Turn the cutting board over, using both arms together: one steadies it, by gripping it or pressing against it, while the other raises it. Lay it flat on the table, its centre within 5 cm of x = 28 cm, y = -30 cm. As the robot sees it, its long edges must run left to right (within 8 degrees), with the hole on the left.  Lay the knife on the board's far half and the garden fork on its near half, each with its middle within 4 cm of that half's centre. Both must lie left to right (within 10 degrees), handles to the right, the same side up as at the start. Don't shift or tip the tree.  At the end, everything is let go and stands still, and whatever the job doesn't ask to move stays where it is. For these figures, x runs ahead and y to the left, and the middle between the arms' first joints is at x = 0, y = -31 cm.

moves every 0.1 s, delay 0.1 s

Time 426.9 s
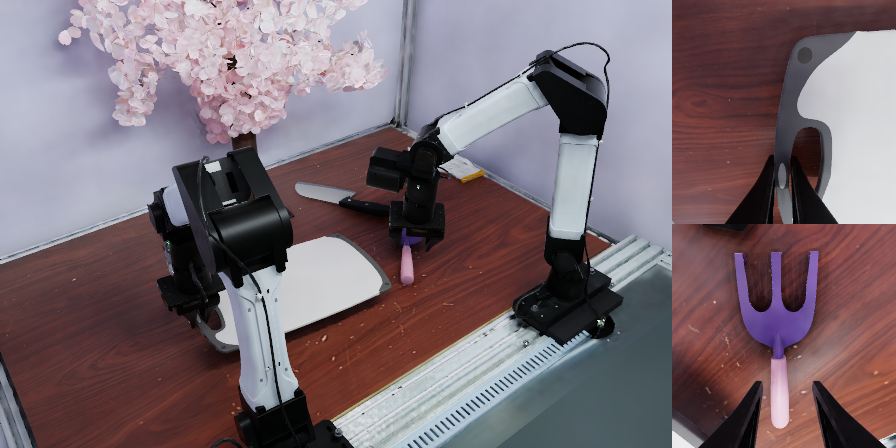C536 R537695493501598521600501492049 L440692438495600508588501548016

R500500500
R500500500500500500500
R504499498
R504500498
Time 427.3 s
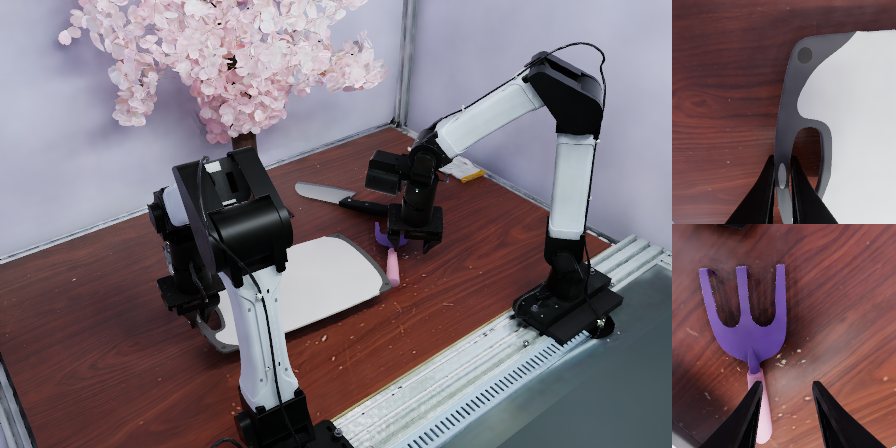C536 R536696493500598522600502491049 L440692438495600508588501548016

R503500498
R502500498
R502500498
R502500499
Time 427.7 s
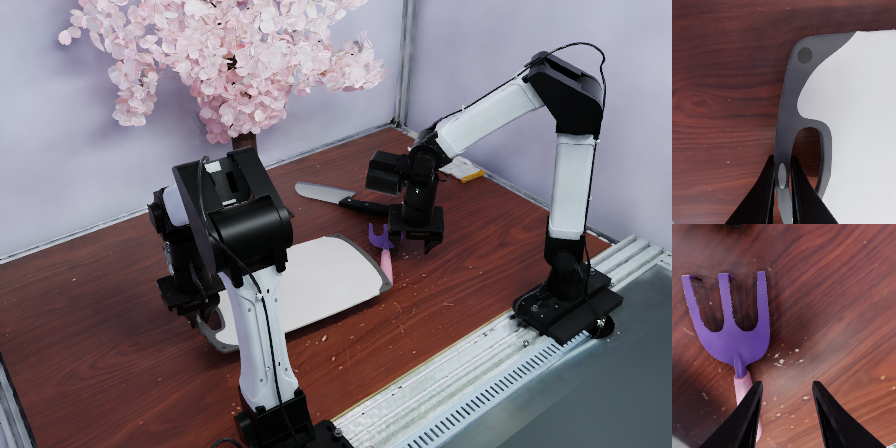C536 R537696493501598522600501491049 L440692438495600508588501548016

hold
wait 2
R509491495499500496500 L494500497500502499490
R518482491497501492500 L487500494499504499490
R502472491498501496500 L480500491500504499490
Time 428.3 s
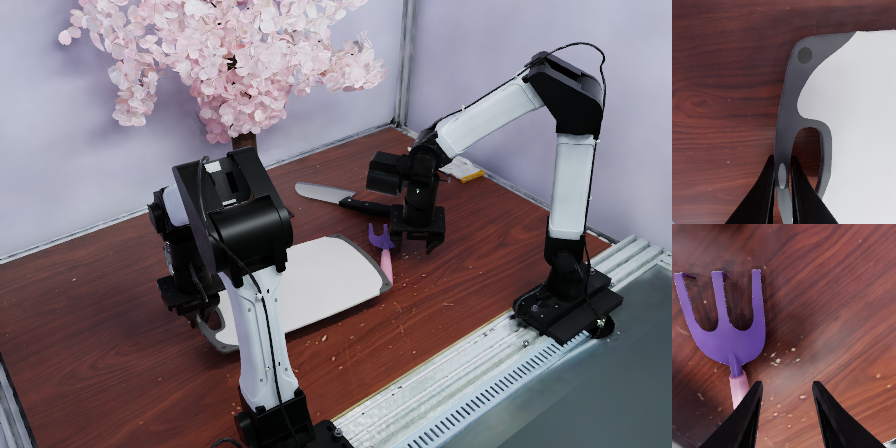C536 R538696493504598521600498491049 L440693438495600508588501547016

R482465492500500502500 L473499489
R469474489501498504500 L473496491
R469487486500497502500 L475495495502502500490
R476500487499498498500 L479494499503502500490
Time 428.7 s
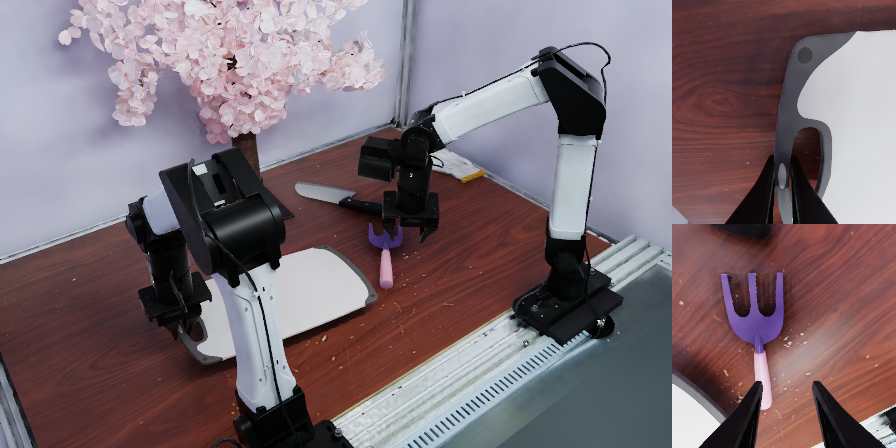C536 R532686490501598521600500493049 L432694432495600506588502547016

R480506489499498497500 L481493501503501500490
R488503493 L486494502503501499490
R494500496 L491494504503501499490
R498499498 L496494505503501499490
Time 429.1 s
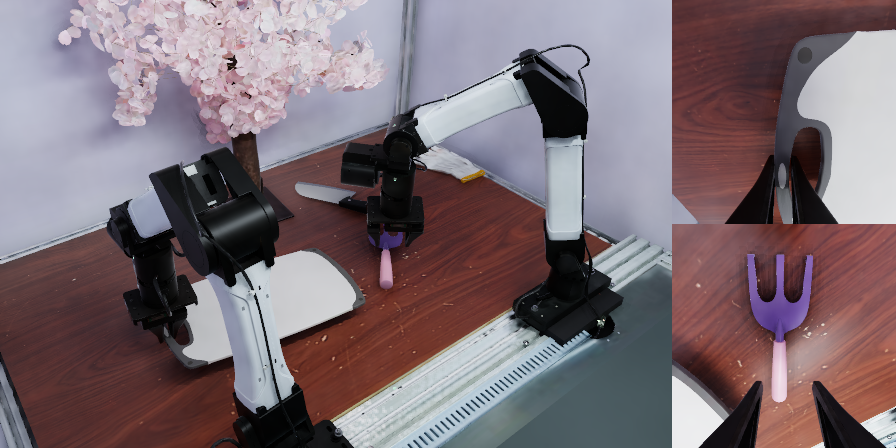C536 R526687487502598520600498497049 L427694431494600506588502547016

L498494506503501499490
R498500499 L498494506503501499490
R498500499 L498494505503501499490
L497495505
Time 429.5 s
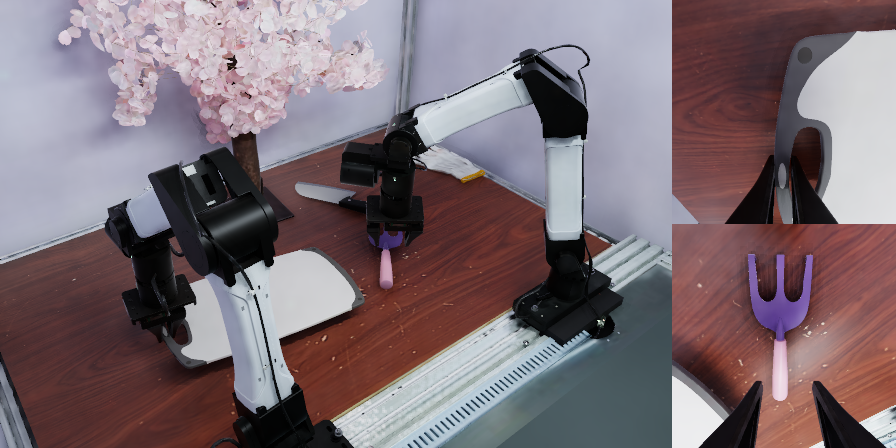C536 R526687487502598520600498496049 L427694431495600507588502547016

L498496503
L499498501
hold
hold
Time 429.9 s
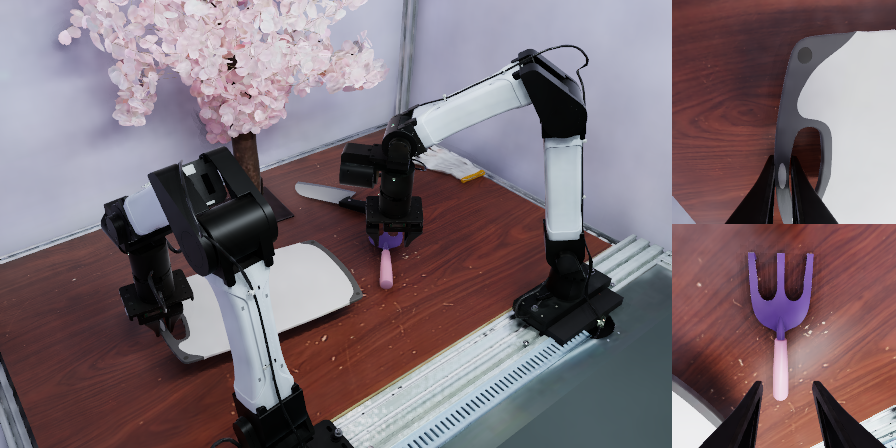C536 R526687487503598520600498496049 L426692433495599510589500546016

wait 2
R491511502501501504500
R482521504501502507500
R486531504501502505500
R496536502500501501500
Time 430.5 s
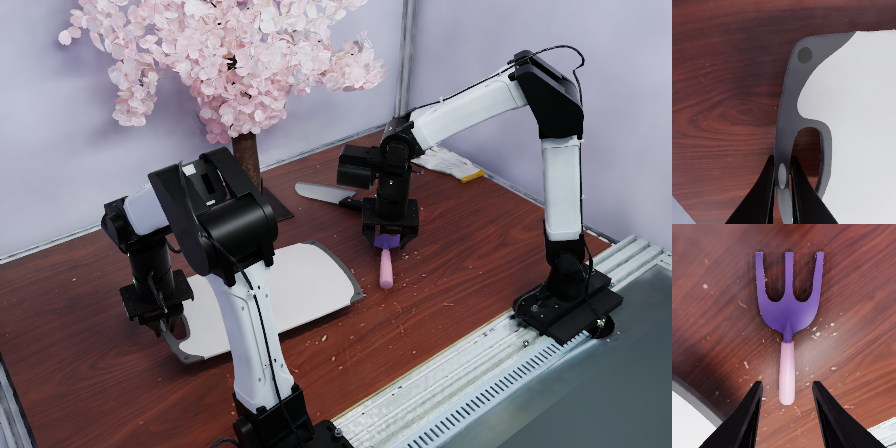C536 R523690487500598521600501495049 L426692433495599509589500546016

R504531501500501499500
R505524501500501499500
R505517502
R506514502500501499500
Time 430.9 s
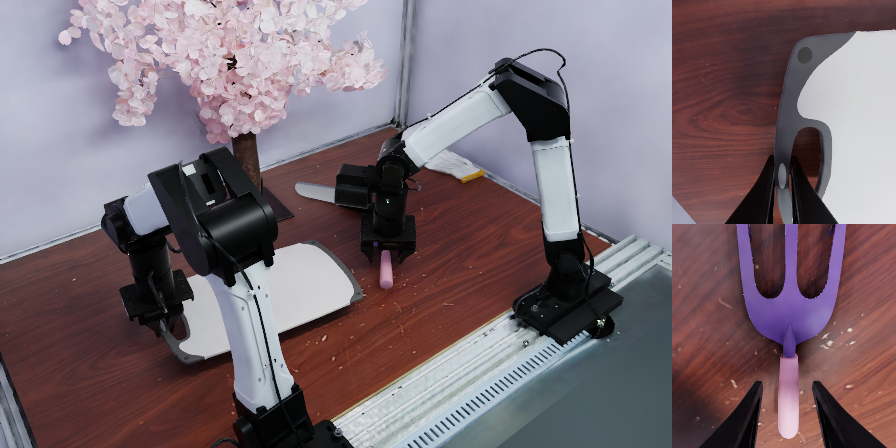C536 R523699487502598521600499494049 L426692433495599509589500546016

R506510502
R505507501
R504506501
R504505501
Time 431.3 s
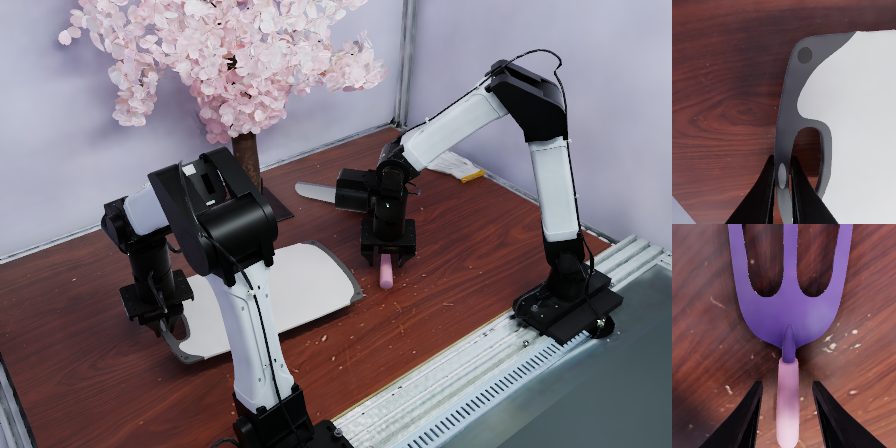C536 R524700487502598520600499494049 L426692433495599509589500546016

R505505502
R505505502
R504504501
R503502501
hold
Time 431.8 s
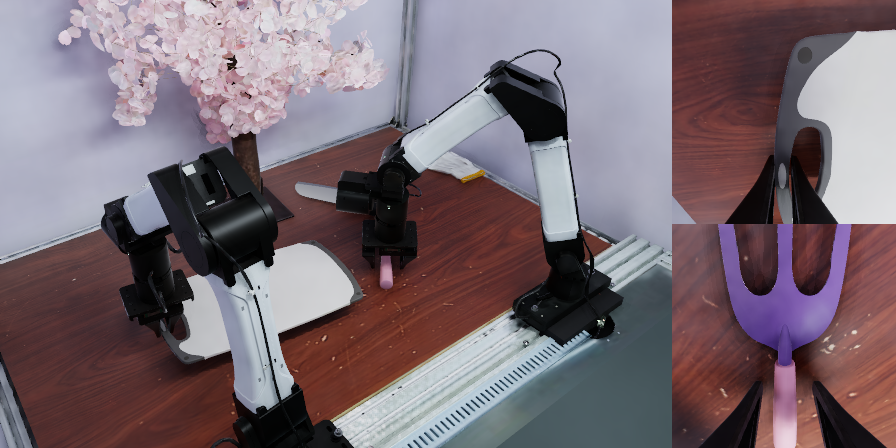C536 R524701487503598520600498494049 L426692433495599509589500546016

hold
hold
hold
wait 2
R500500500500500500460
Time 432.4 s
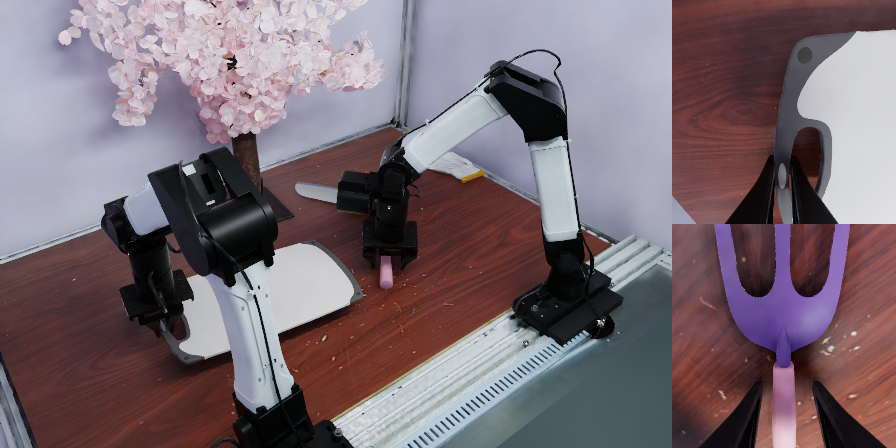C536 R525702487503598520600498494049 L426692433495599509589500546016

R500500500500500500460
R500500500500500500470
R500500500500500500480
R500500500500500500480
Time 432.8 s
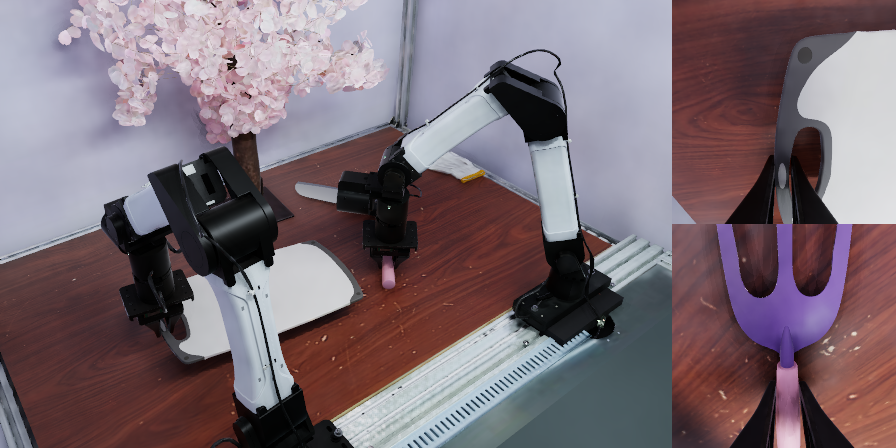C536 R525702488503598520600498494021 L426692433495599509589500546016

R500500500500500500480
R514489497498498493490
R528478494497497487490
R512459495498489493490 L499500500500498500490
R489441498499481502490 L498500500500495500490
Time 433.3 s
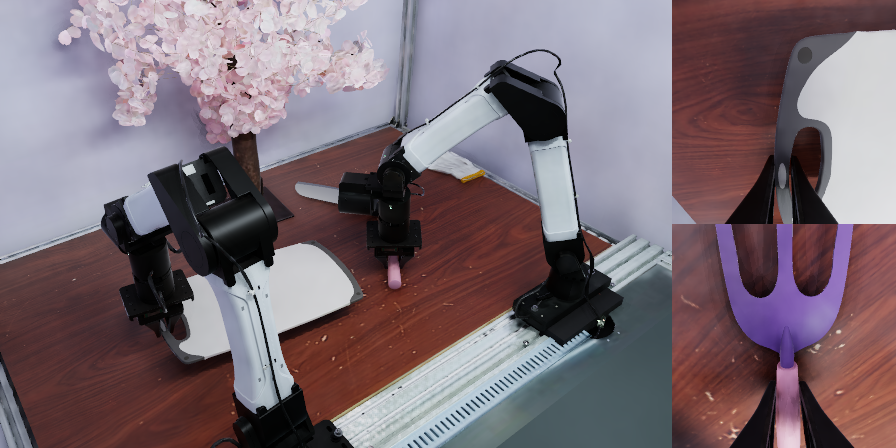C536 R529700487510598519599491495021 L426692433495599509589500546016

R472440496500469509490 L507500504500492501490
R470447490500459511490 L517501507500490501490
R481467483499452506490 L534501512500489501490
R485479478499448502490 L548499517500490502490
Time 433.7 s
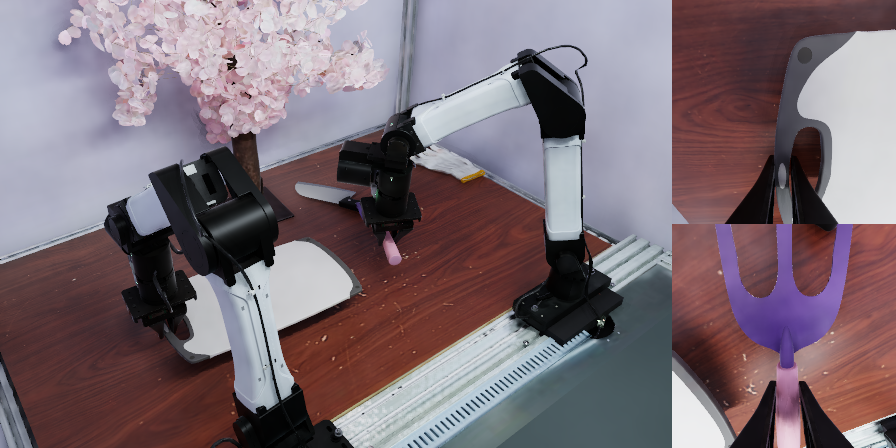C536 R523686487499598522598497520021 L429694433496600507585500552016

R486486476498447502490 L555495522501491503490
R487489476498446502490 L555490525503491505490
R487490475497446503490 L549489528505491506490
R485488475497445504490 L544490529507491506490
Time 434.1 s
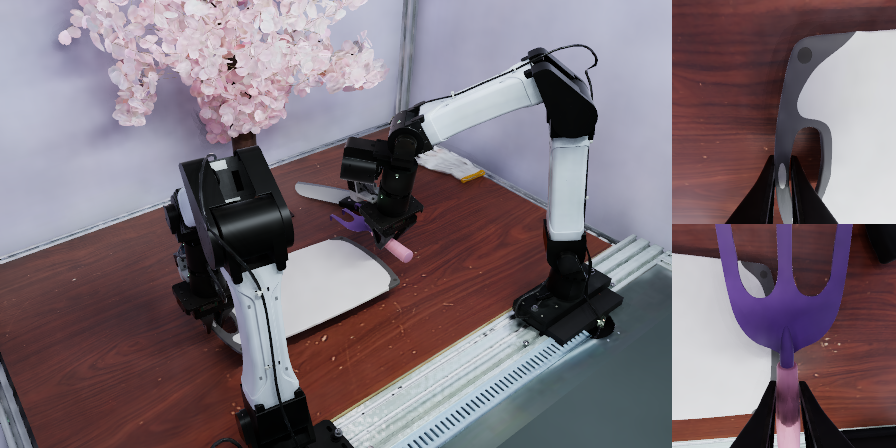C536 R521684482493598518578494562021 L448695439496600504584501554016

R484489474497445504490 L535495529508493505490
R485489473497445505490 L529500529509495505490
R485490473496445505490 L518508522508496505490
R486489473496445505490 L510517514505497504490
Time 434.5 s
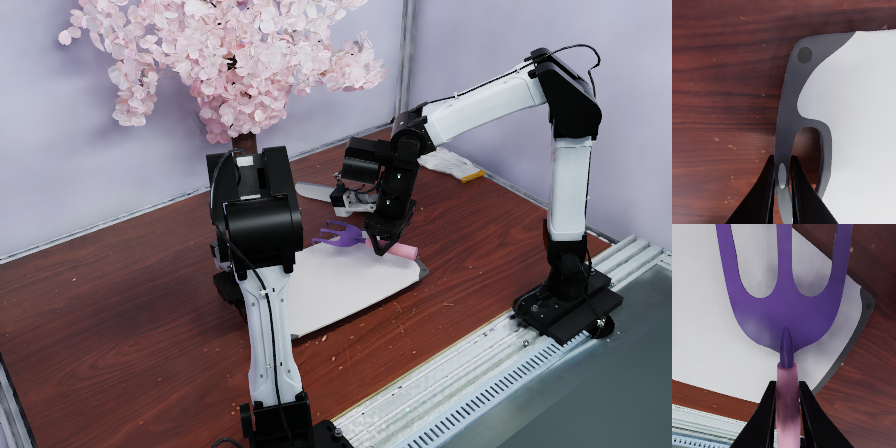C536 R519684477488599511540495592021 L462695445494600506583501555016

R484489473496445506490 L502520505502497504490
R483489473496445506490 L498517502500497504490
R478490473496446507490 L498508506502498504490
R474491474496448508490 L497503507502499504490
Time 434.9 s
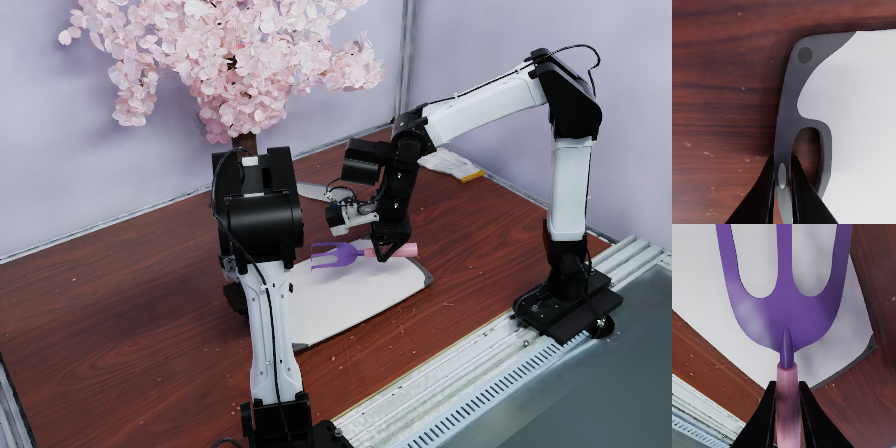C536 R518684473486599503492496600021 L464701444495600504582502557016

R468498476496454510490 L497501506502499504516
R465503478497459512490 L497499506502500504516
R471515480496469510490 L497498506502500504514
R477523482496477508490 L495498504502500505500
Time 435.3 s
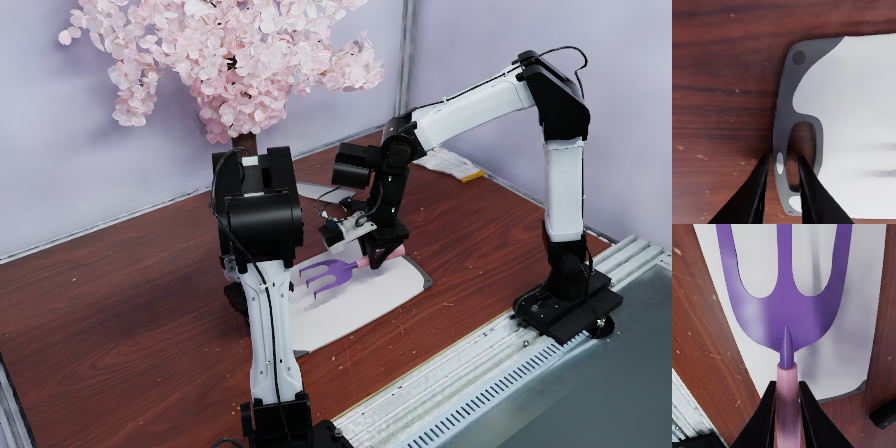C536 R513687469484599496454496589021 L465701445496600506582500558031

R487528483495485505490 L494488504501500506500
R496530484494490502490 L493477503501500506500
R499524485494493501490 L489460499503505507500
R498517486494495501490 L486447494504510507500
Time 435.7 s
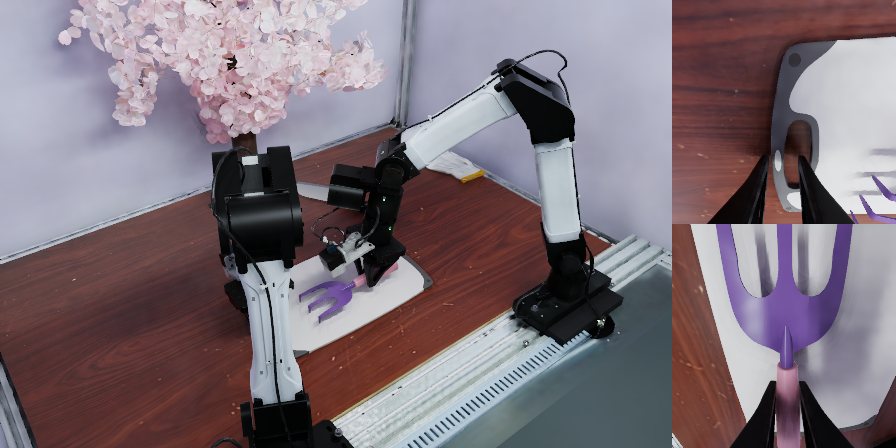C536 R513697468486599494444497583021 L465699445497600506582499558031

R495507486494495503490 L477446480507522507500
R496504487494496502490 L469453469509531508500
R497502488495496501490 L464467457509532508500
R497502488495496501490 L467479452507531508500
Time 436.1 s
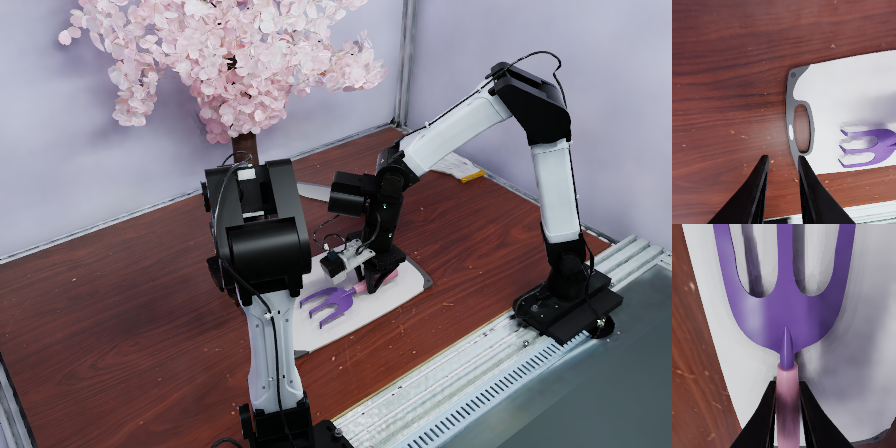C536 R512699467485599493443497582021 L459683441497598519590495544031

R498502488495496501490 L472487457505527508500
R498502488495496501490 L475489465506524508500
R498501489495496501490 L476490472505517508500
R498500491496497501490 L475491476504511508500
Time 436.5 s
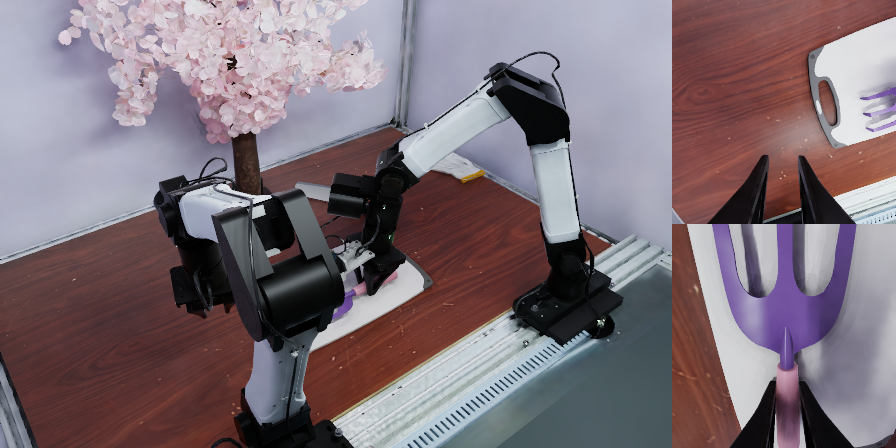C536 R512700466485598491442498582021 L449677428498596528596494526031

R498499494497498501490 L483495485502508507500
R498499495 L491499492500506505500
R498499495 L498501496499505504500
R498499495 L498501496499503504500
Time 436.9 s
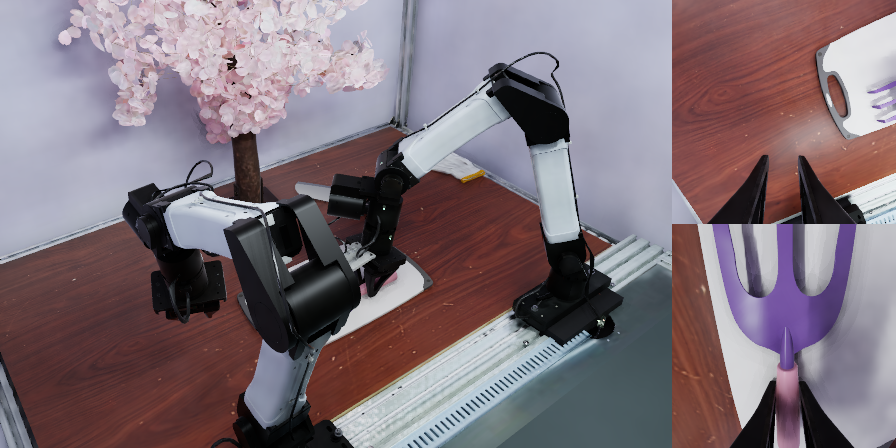C536 R512700465485598490441499580021 L445675424497595533598496520031

R498499496 L497502496498502504500
R498499496 L497502496498501504500
R499499498 L496501497498501504500
R499500502 L496500497499500504500
